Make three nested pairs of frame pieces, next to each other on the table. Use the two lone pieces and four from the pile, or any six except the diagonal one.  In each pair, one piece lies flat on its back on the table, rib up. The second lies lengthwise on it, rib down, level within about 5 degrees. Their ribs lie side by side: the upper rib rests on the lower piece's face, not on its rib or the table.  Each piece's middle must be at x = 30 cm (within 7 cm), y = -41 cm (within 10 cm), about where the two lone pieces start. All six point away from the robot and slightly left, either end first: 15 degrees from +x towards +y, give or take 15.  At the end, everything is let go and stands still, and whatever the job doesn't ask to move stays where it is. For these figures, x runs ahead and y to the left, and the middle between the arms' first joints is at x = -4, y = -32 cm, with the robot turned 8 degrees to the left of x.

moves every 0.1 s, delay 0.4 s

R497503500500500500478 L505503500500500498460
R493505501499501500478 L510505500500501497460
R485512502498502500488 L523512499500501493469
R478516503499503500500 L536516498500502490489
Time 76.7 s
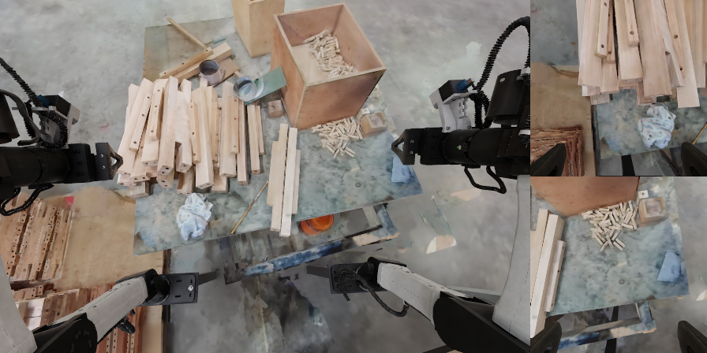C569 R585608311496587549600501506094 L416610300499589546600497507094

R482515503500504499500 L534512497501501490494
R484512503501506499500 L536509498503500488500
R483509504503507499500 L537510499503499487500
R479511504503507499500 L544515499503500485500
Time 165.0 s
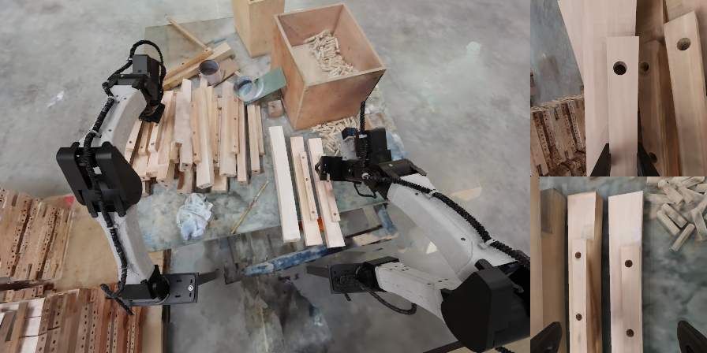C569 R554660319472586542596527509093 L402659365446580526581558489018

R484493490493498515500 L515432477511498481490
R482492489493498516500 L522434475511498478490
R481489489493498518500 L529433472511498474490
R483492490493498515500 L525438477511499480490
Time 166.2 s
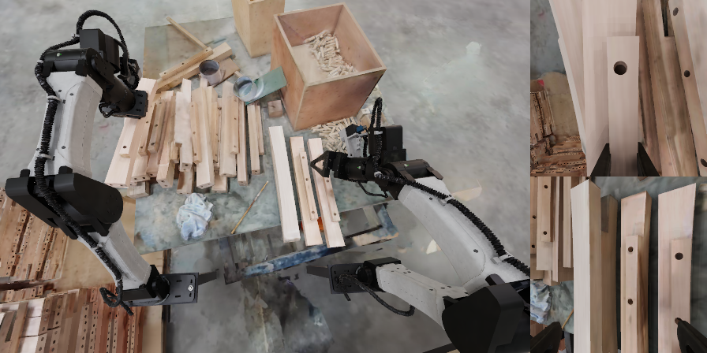C569 R546651316445575537582556509093 L415637350491595531600509499018

R477485494495497521500 L558457475509499465490
R477485494495497521500 L559453480512499465490
R477488492494497521500 L560451484514499465490
R477491491494497521500 L561450486515500464490
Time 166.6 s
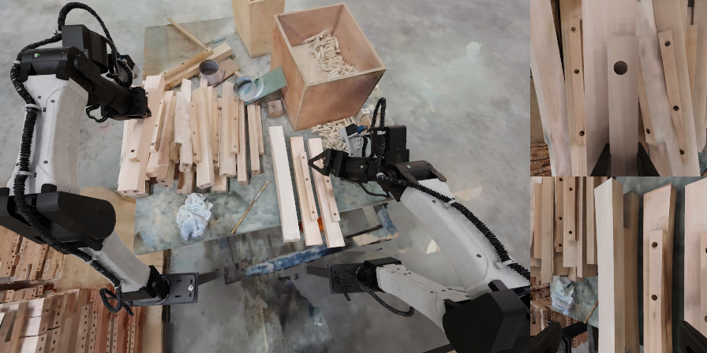C569 R542646315434567535573568507093 L425631343513593533599484504018

R477493489493496521500 L564449488515501464490
R476493490493495521500 L565449489515501463490
R481496491494495516500 L552450492515502471490
R480496490494495516500 L551449492515502470490
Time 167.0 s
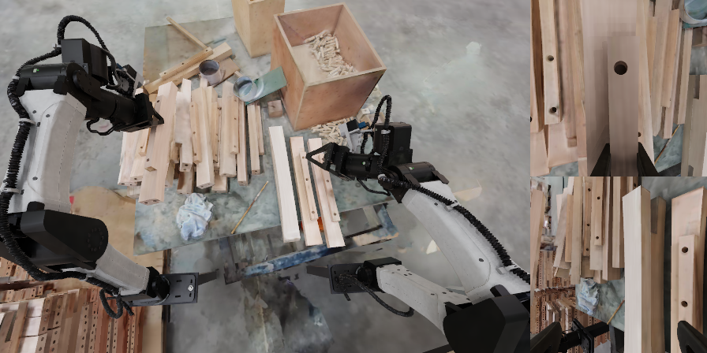C569 R538640316426556536562578507093 L436630338534587536591460510018

R478495488494494517500 L553447492516502468490
R475494487494494518500 L559448489516502465490
R479497489495494515500 L550447490515504471490
R480496490495494515500 L550443492516504470490
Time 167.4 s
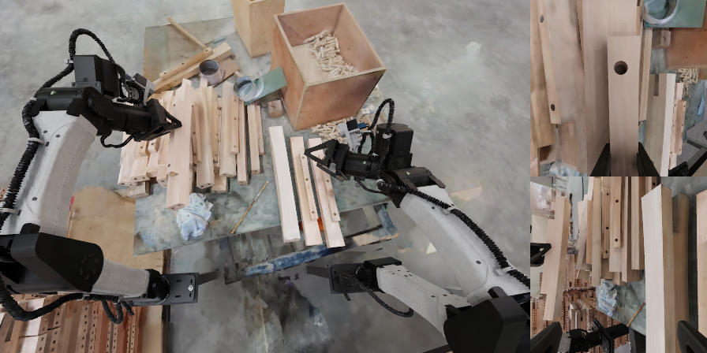C569 R535636316419546537551586505093 L448629336550576541580441513018

R479495490495494516500 L550442493518504468490
R476495489495493517500 L555445489517504465490
R480497489495493514500 L547443489516506471490
R481496490496493514500 L547438492518506470490
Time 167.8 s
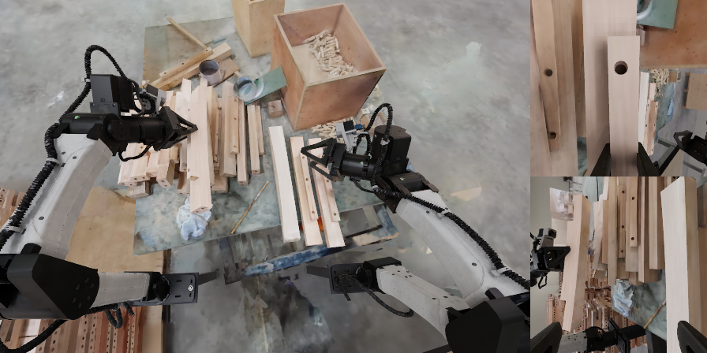C569 R531634316415538536542591503093 L458630334561566545567427515018

R485500491496494511500 L534435495519506476490
R482502490495493512500 L539438490520506473490
R480503491494493513500 L546440488520506470490
R482506491494493511500 L540440486519507474490
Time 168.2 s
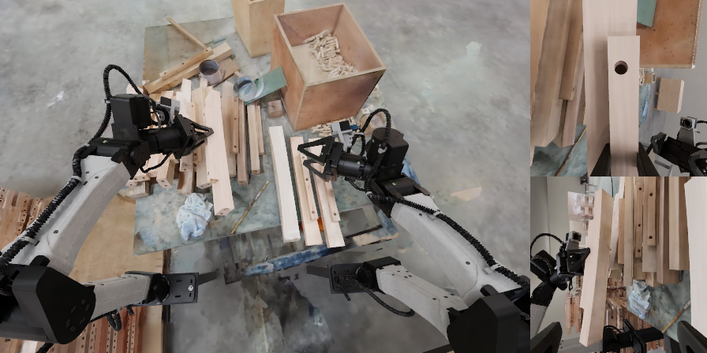C569 R527630316410526536529596503093 L470632333571550549549414516018

R482508492494493511500 L540438487519506473490
R486510492494494508500 L526433493521505479490
R488512491495494506500 L519437494520504482490
R486512492494494507500 L522444494519504482490
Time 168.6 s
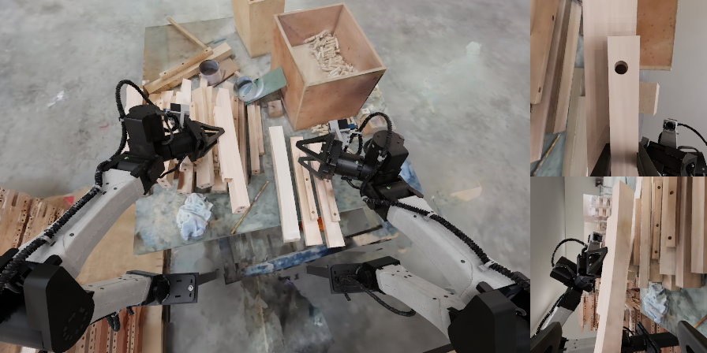C569 R524627315408518535520598504093 L477633332576538553535408516018

R483513493494494508500 L526451492518503480490
R482515494493494508500 L529457491517504480490
R482514495494495507500 L524459493515503482490
R483512497495496506500 L518454495516502484490
